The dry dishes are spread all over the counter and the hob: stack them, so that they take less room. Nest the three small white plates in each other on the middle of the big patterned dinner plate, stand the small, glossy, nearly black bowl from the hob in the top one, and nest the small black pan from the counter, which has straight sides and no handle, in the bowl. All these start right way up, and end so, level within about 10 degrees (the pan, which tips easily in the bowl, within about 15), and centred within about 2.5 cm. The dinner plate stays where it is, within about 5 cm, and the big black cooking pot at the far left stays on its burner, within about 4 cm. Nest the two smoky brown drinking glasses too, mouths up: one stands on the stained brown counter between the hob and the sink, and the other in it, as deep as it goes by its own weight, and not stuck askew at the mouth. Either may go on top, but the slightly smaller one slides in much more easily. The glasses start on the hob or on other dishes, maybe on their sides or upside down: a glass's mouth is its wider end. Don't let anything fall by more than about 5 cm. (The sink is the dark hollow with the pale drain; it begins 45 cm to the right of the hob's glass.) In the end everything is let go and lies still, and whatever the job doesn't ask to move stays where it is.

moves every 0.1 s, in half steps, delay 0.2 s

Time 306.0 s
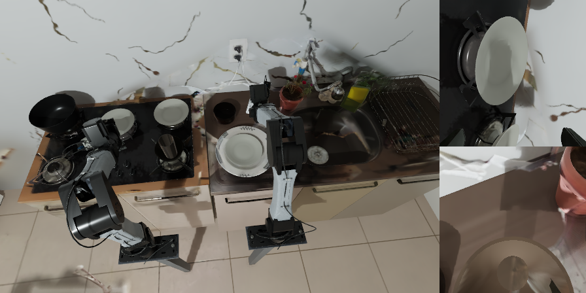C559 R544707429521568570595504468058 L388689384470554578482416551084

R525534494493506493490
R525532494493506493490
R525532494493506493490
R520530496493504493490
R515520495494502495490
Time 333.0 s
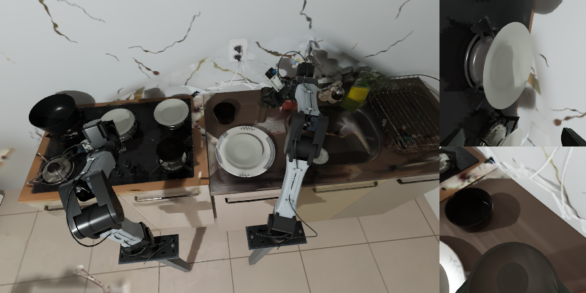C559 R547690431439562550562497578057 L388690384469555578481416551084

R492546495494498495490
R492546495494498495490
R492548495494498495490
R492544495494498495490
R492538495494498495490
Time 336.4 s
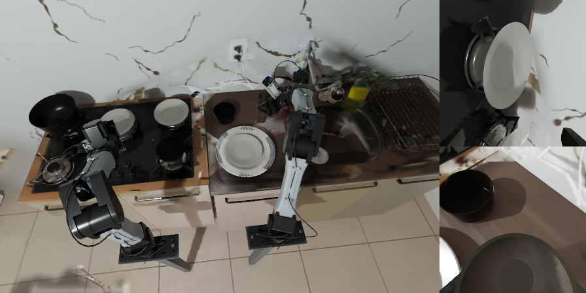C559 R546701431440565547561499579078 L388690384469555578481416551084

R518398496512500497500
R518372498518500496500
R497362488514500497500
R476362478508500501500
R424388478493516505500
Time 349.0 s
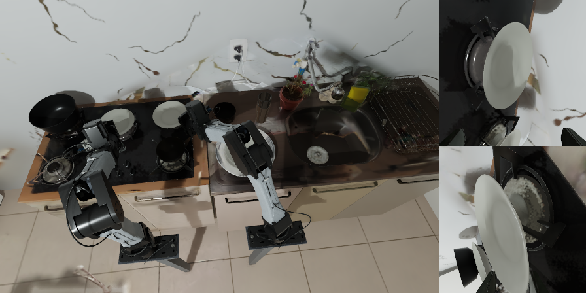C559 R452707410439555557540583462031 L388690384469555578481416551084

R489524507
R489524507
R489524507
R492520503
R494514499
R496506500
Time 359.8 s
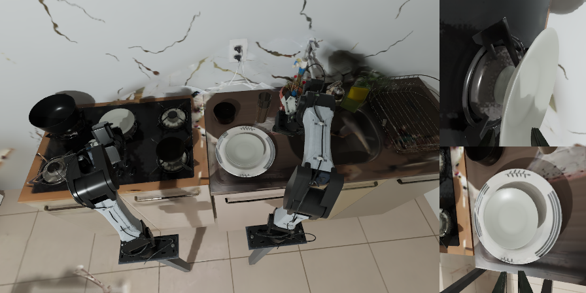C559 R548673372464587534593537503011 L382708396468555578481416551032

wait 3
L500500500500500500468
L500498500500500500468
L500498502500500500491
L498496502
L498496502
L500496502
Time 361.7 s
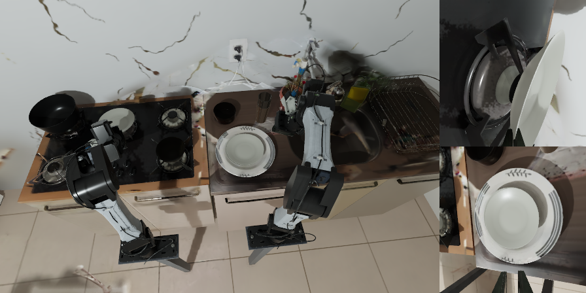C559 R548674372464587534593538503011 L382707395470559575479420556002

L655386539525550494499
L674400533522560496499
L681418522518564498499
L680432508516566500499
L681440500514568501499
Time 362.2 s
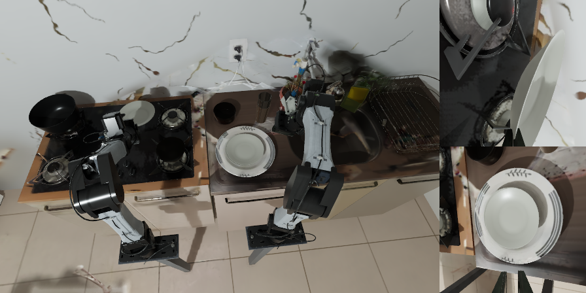C559 R548674372464587534593538503011 L411698399497558581493419558002

L682444488514568499499
L683446482514568497499
L681444475514566497499
L682444471515566495499
L678446467517566496499
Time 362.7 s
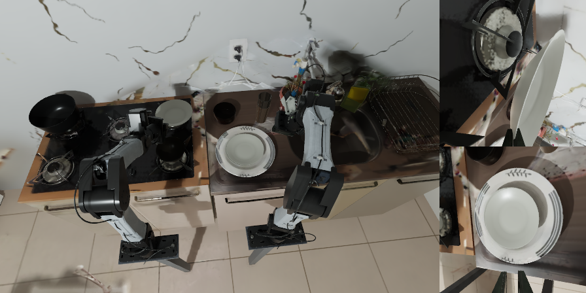C559 R548674373464587534593538503011 L447697398532560574517420557002

L676450463517566494499
L671476452513568495499
L668500444507568495499
L657530435502568496499
L650546428503566494499
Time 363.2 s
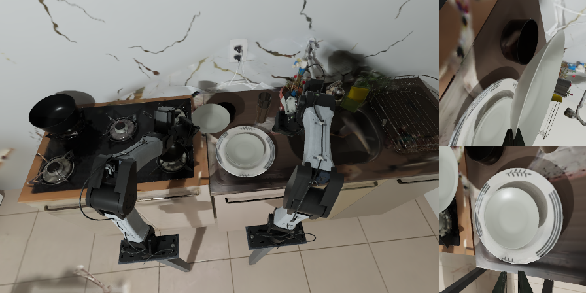C559 R548674373464587534593538503011 L482695390560557556538418542002

L625556434505558492499
L606558442507552491499
L566554458507536493499
L539552470505524492499
L520536480505514492499
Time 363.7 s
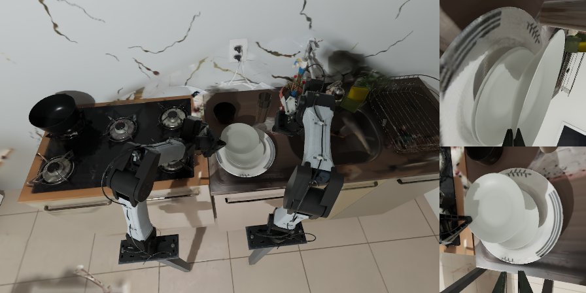C559 R548674373464587534593538503011 L505710380576557533550418528002

L510530479501510494499
L508520475496510496499
L508510475496508496499
L508502475499508494499
L508500475499508494499
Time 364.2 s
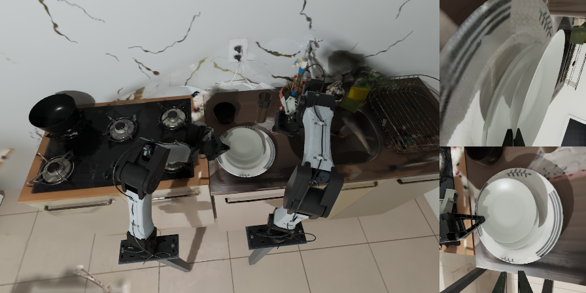C559 R548674373464587534593538503011 L507716381577555532550417524002

L507502475497508494499
L507502475496508496499
L508500479496506496499
L507496487
L505494492
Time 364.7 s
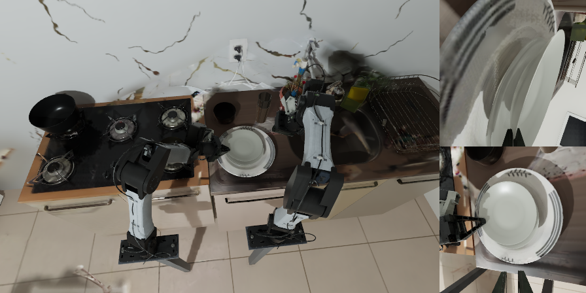C559 R548674373464587534593538503011 L507717379578555530549416524002

L502492498
L500492502
L500492502
L500492502
L500492502
L500492502
L500494502
L500494502
L500494502
L500494502
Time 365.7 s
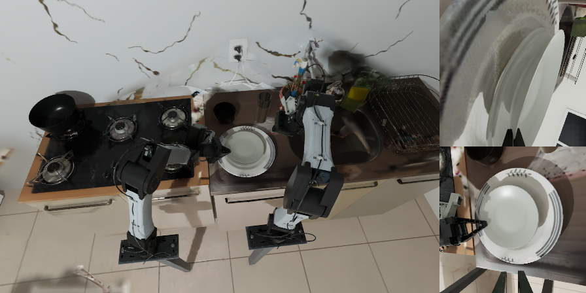C559 R548674373464587534593538503011 L508717377579554528549416524002

L500494502
L500494502
hold
hold
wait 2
L500500502502500500514
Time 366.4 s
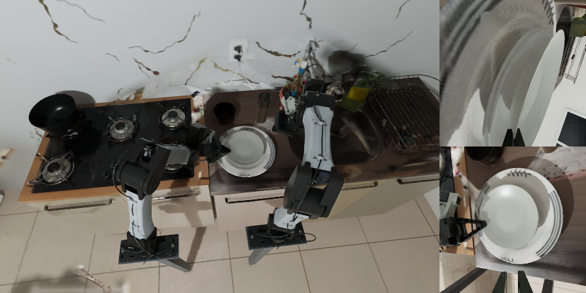C559 R548674373464587534593538503011 L508716378579553529548416523002

L500500502502500500508
hold
L498508498
L498510498
L498510498
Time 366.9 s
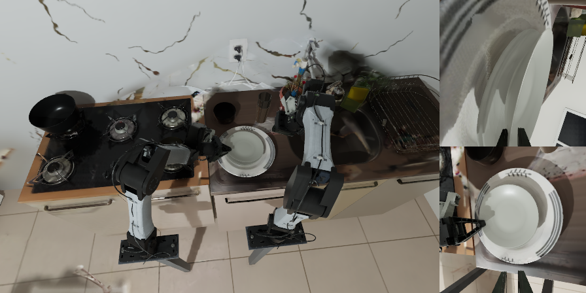C559 R548674373464587534593538503011 L508715378580552530548415522010

L498510498
L480490496
L465470493500498500500
L457438488506500499500
L453412491510502497500
L446402479501494506500
L437406464490484517500
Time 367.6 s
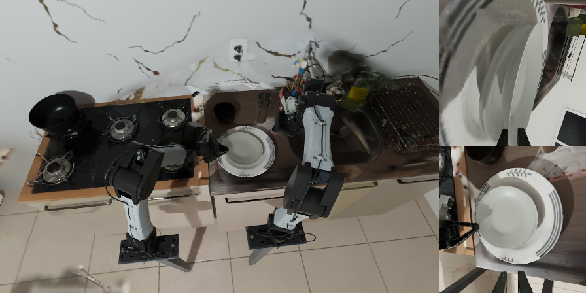C559 R548674373464587534593538503011 L504706376580552530547415521009

L405430469475460528500
L373446488468440537500
L349462499464424541500
L343470501464418541500
L340480494462414540500
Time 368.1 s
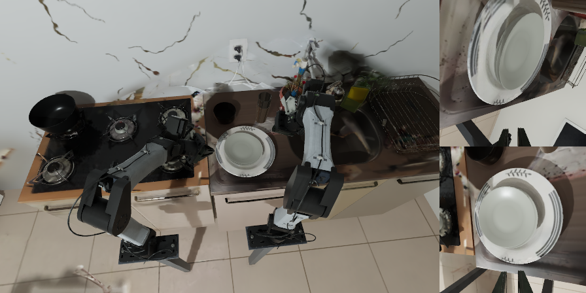C559 R548674373464587534593538503011 L485692363563572530554432550009

L336486488462410542500
L342498489465414545500
L348508491467418547500
L371514500474432542500
L391518503480444538500
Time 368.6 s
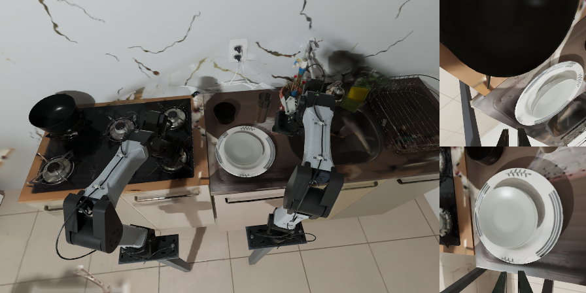C559 R548674373464587534593538503011 L457690356526592528533464587009

L427518507485464527500
L451514507490476519500
L467508509493486513500
L473506507495488512500
L477506506493490509500
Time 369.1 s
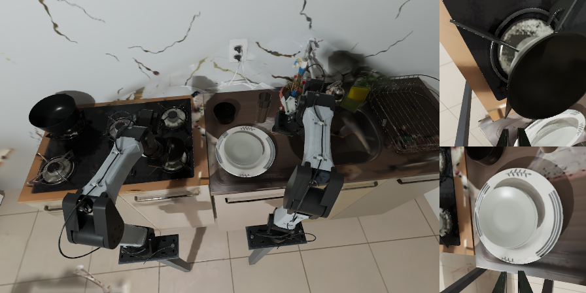C559 R548674373464587534593538503011 L446692355509596526519473594009

L477508506493490509500
L483506504495494508500
L488504503498496504500
L494500501
hold
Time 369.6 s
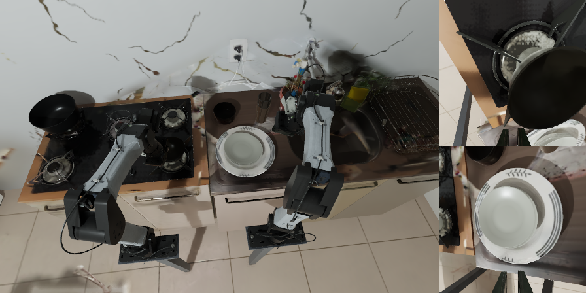C559 R548674373464587534593538503011 L443693356505597524516475596009

hold
hold
hold
L502530498498500502525
L502558498495500506525
L502572496493500505511
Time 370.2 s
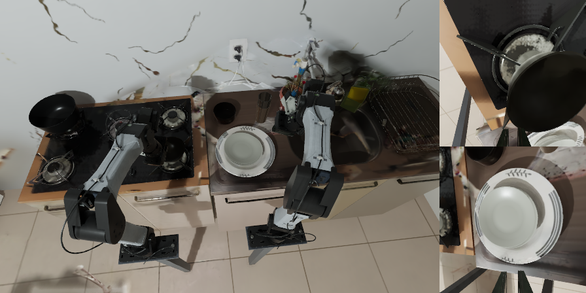C559 R548674373464587534593538503011 L443693357504597525516475596022

L501576490489500505500
L505558494494502503500
L506548497
L505536490
L505528486
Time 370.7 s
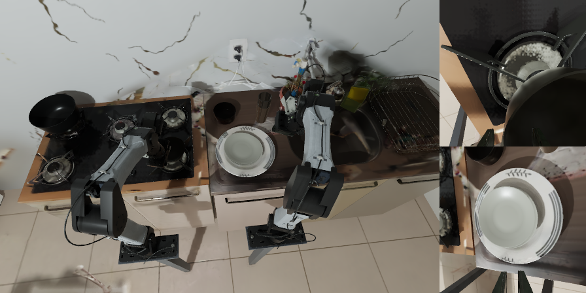C559 R548674373464587534593538503011 L442702359502597524514476596034

L506522484
L507522487
L507522487
L506522484
L505516488
L503508494
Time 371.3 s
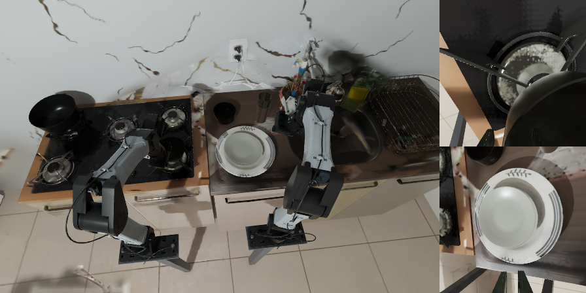C559 R548674373464587534593538503011 L442705358501597523515477596034

hold
hold
hold
hold
L500500500502500500466
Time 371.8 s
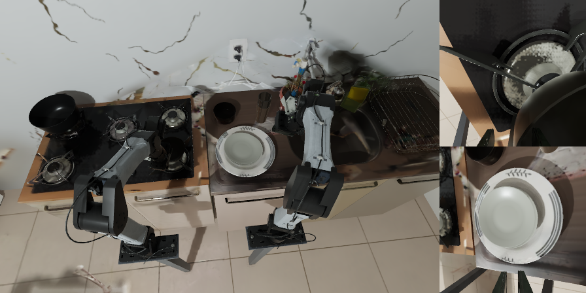C559 R548674373464587534593538503011 L443706358501598522516478596034

L500500500502500500466
L500498498500500500490
L500498498500500500495
L500498498500500500495
L500498498500500500495
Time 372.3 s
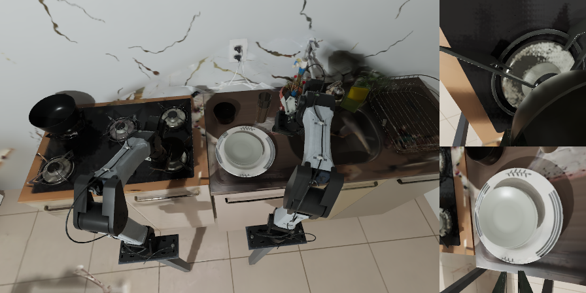C559 R548674373464587534593538503011 L443706358501597523516478596006

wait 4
L505468507502502498495
L513440515506504499495
L543418528504516498495
L575402552508526497495
L615418574511540495495
L641446578508548497495
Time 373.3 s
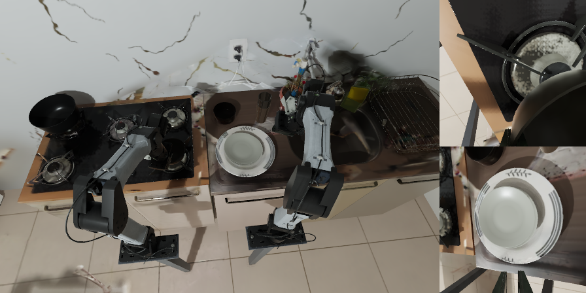C559 R548674373464587534593538503011 L448698357501598517522483596006

L658472572506552497495
L662480566507550495495
L663488558509548493495
L666494554507546493495
L659510538505544494495
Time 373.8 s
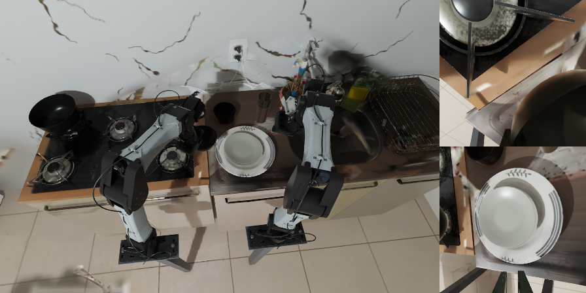C559 R548674373464587534593538503011 L479695369507598516553483583006

L654524527503542494496
L627542518503534494496
L605552518503526492496
L564546520505516492496
L540534524507508491496
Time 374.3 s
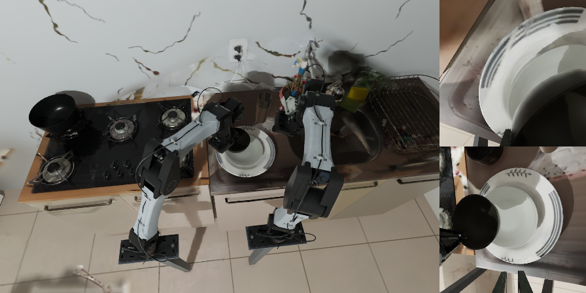C559 R548674372464587534593538503011 L506705372509599512573485567005

L522520522507504491496
L513522513505504492496
L509524507
L509522509503502494496
L511510511503502494496
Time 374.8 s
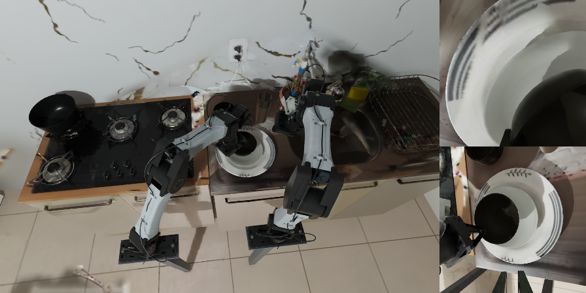C559 R548674372464587534593538503011 L510712374512598514574482565005

L509504509
L507502507
L507502507
L507502507
L507502507
L506502505
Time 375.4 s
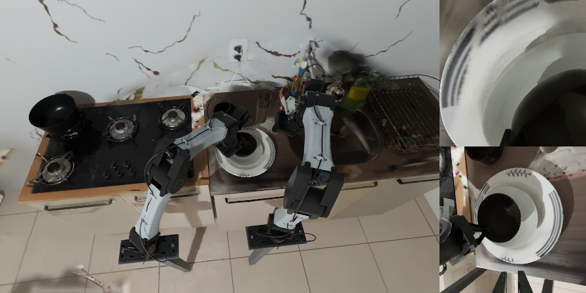C559 R548674372464587534593538503011 L511713374513598515574480564005

L504502504
L504500504
hold
hold
hold
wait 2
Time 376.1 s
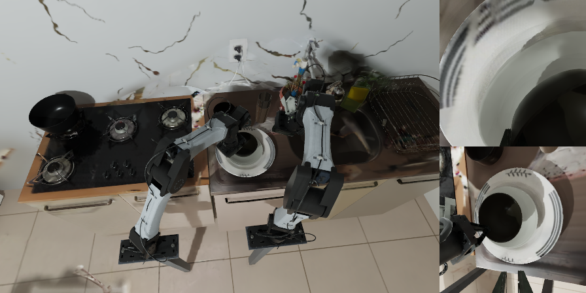C559 R548674372464587534593538503011 L512714375514598515574480564005

hold
hold
hold
R500500500500500500522 L500498500500500500528
R500500500500500500522 L500498500500500500528
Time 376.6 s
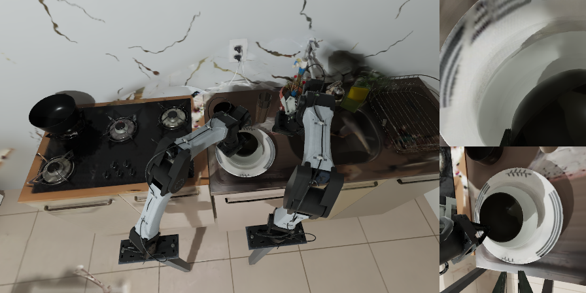C559 R548674372464587534593538503011 L512714375514598515574479564005

R500500500500500500511 L498500500500500500517
hold
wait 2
L500478500
L502456502502500498500
R481516532494496495500 L501434506
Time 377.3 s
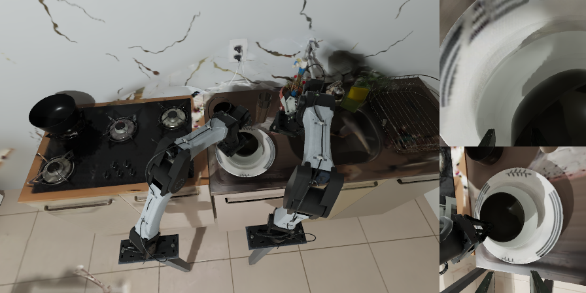C559 R548674372464587534593538503033 L512713375515598515574479564032

R462532565491490491500 L500426504
R448552599487492485500 L487410505504500496500
R449562614488500477500 L477400508506498497500
R450564620493508471500 L442392514508502499500
R452564622497514468500 L413380524512508499500
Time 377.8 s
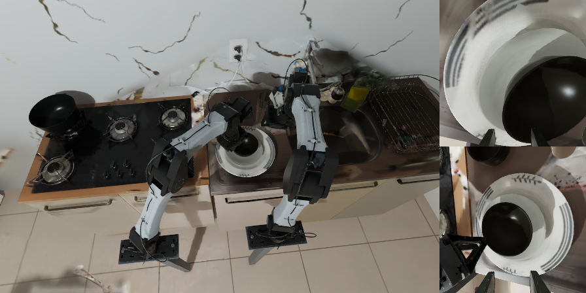C559 R538681386466590525594533508033 L512701375514598514575480563032

R456564622503518466500 L397376528516514498500
R456566622507522467500 L397372528520518496500
R456564620513526467500 L418392516520520496500
R458564621519530468500 L439414508518522498500
R463556611523532470500 L466442499512516499500
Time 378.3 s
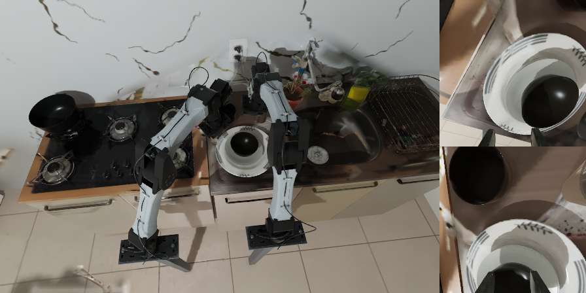C559 R524695412483594528599516504033 L493684381513597518578478559032

R470552604525534472500 L482458494508510499500
R484536583522530478500 L491466493506506499500
R496526566522528482500 L493466493506502497500
R508510541515522487500 L492466495506502497500
R514500523509516491500 L492468495506500497500
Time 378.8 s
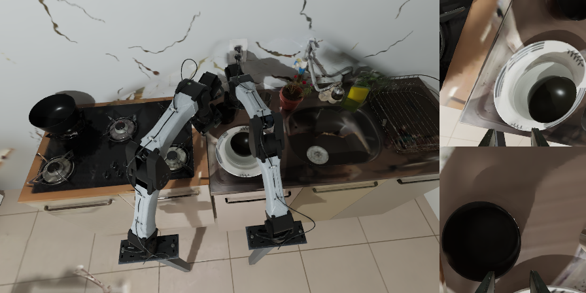C559 R514706430501591542600503491033 L490681381514597519582478553032

R513498513507510493500 L492470495506500497500
R509500509505506494500 L494476497
R508504505503504494500 L496488498
R508504505
R506506505 L500506500
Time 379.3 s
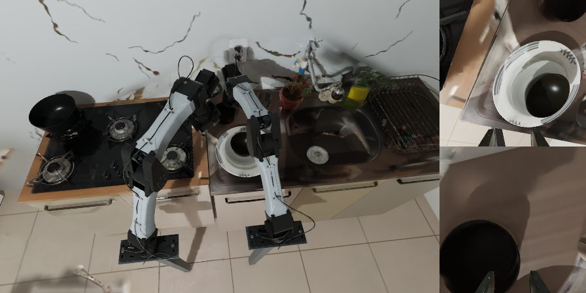C559 R515705433505589545599501486033 L489676380516596522582474552032

R502506502 L500506500
R500508500 L500506500
R500508500 L500506500
R500506500 L500506500
L500504500
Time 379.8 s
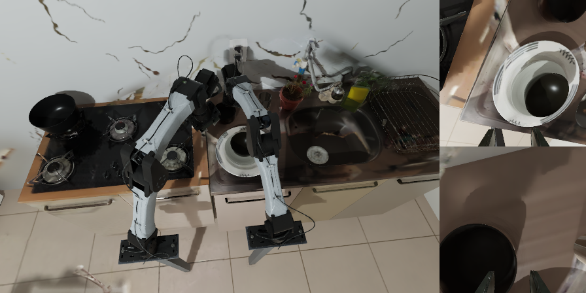C559 R515706433508588546599499485033 L489676380516596522582474552032

L500506500
L500504500
L500504500
L500504500
L500504500
L500504500
L500504500
hold
L500504500
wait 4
R503532494
R505564488498500498500
R508576479492500497500
R506552484
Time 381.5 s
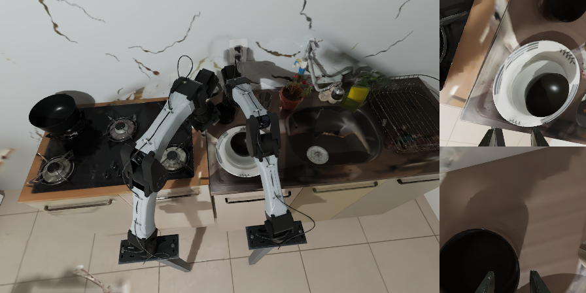C559 R515712434507588547599500485033 L489676380516596522582475552032

R502528496502500500500
R502528496
R503520492
R503510494
R503510492
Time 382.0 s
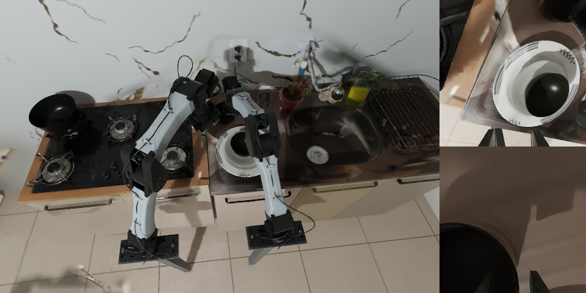C559 R515719434507588547599500485033 L489676380516596522582475552032

R503510492
R503510492
R503510492
R503510492
R503506494
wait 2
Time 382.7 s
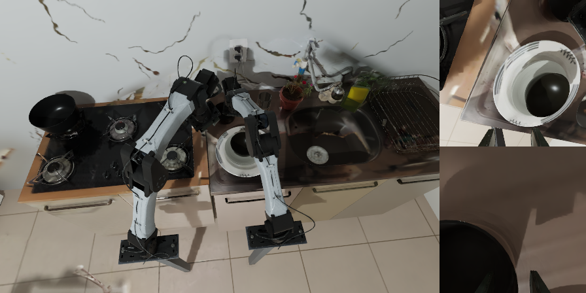C559 R516721432508589546599499485033 L489676380516596522582475552032

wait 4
R500496502
hold
hold
R500496502
R500496502
hold
hold
R500496502
hold
R500496502
R500496502
R500496502502500500467
R500496502502500500467
R500496500502500500489
hold
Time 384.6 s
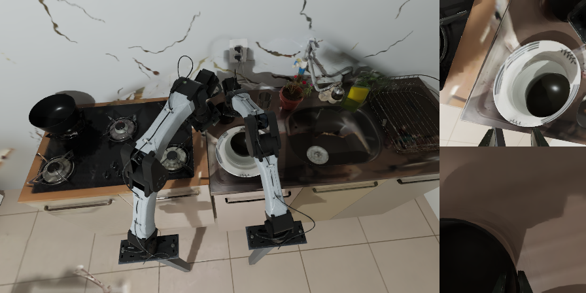C559 R515721433508588547599499485004 L489676380516596522582475552032

hold
hold
hold
hold
hold
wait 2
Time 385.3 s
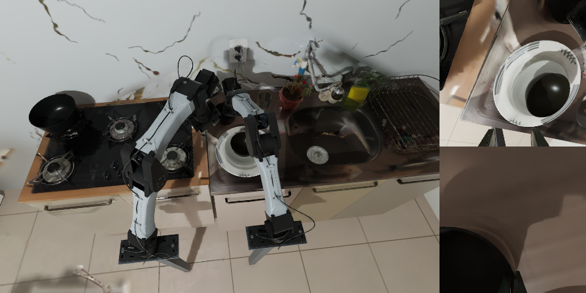C559 R515721433508588547599499485004 L489676380516596522582475552032

hold
R502466502502500500496
R501432508506500501496
R506390497504494502496
R509350493508486505496
R523326466512462505496
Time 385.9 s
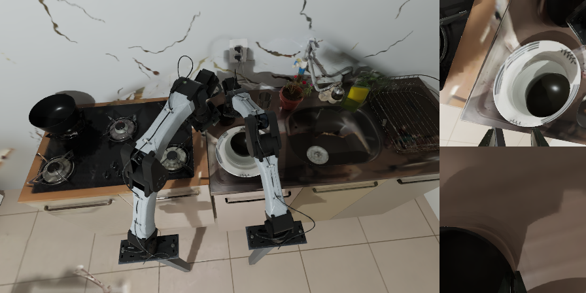C559 R517720429510591541599496485004 L489676380516596522582475552032

R533308449515442510496
R551324415515430510496
R552360395513424509496
R542418378509422509496
R530452374507422509496
